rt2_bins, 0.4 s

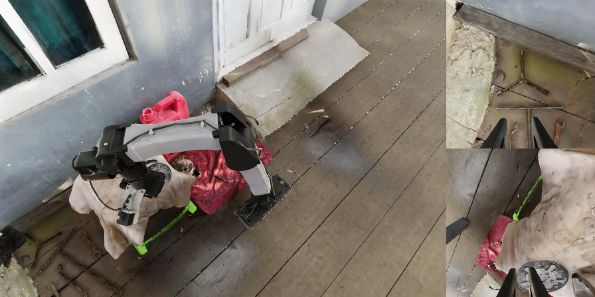R 205 -30 363, -4 -4 -100, 84 54 -5, 15. L 448 408 181, 45 17 -88, 35 -94 -1, 29. Camera -120 -17 1014, 39 -34 -85, -66 -75 -1

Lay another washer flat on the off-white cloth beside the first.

0 131 91 128 128 129 113 214 128 128 128 128 128 128 172
